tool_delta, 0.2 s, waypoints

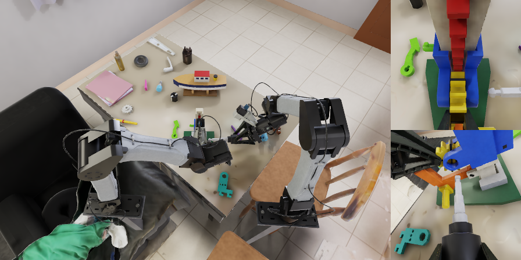R 152 774 440, -85 49 -20, 5 45 89, 36. L 9 757 410, 1 67 74, 100 1 -2, 14. Camera 857, 0 85 53, 100 1 0

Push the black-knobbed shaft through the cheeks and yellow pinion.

R506493505502506503464 L500500500500500500486
